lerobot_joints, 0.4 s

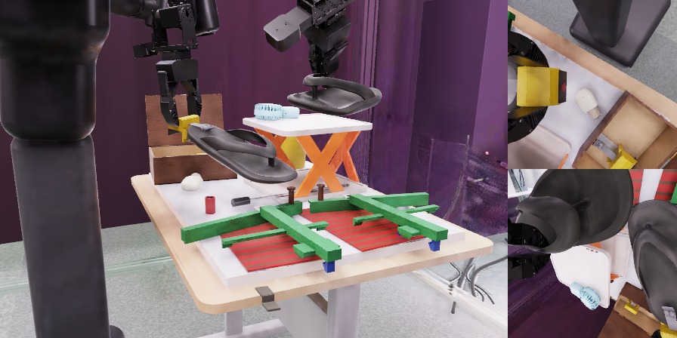R joints -72 -60 60 -100 46 -55 31, 492 -139 304, 37 59 -72, -33 80 49, 6. L joints -87 36 -95 -124 -23 -60 -82, 250 80 187, 9 0 -100, 86 50 7, 54. Camera 0 -954 336, 37 90 -24, 92 -38 0
{"right_j1.pos": -72.0, "right_j2.pos": -60.2, "right_j3.pos": 59.7, "right_j4.pos": -99.9, "right_j5.pos": 46.3, "right_j6.pos": -54.9, "right_j7.pos": 31.0, "right_grip.pos": 6, "left_j1.pos": -87.1, "left_j2.pos": 35.5, "left_j3.pos": -95.2, "left_j4.pos": -123.8, "left_j5.pos": -22.5, "left_j6.pos": -60.3, "left_j7.pos": -81.8, "left_grip.pos": 57}

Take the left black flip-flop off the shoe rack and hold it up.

{"right_j1.pos": -72.2, "right_j2.pos": -60.2, "right_j3.pos": 59.4, "right_j4.pos": -99.9, "right_j5.pos": 46.3, "right_j6.pos": -54.9, "right_j7.pos": 30.8, "right_grip.pos": 0, "left_j1.pos": -87.1, "left_j2.pos": 35.5, "left_j3.pos": -95.2, "left_j4.pos": -123.8, "left_j5.pos": -22.5, "left_j6.pos": -60.3, "left_j7.pos": -81.8, "left_grip.pos": 14}
